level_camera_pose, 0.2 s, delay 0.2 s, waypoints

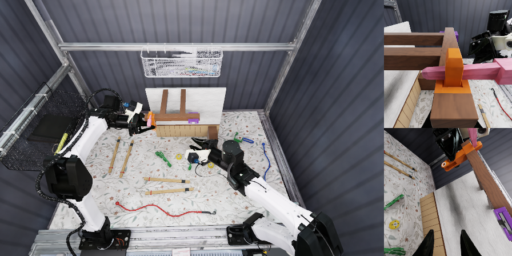R 5 607 424, -76 13 64, 26 -84 48, 30. L -168 577 501, 99 16 2, 2 0 -100, 25. Camera 891, 0 77 64, 100 0 0
R501652356424513564526416548030 L458644375599516502502500400025

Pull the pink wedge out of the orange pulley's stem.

R481634351404500527503401511029 L458644375599517502502500400000
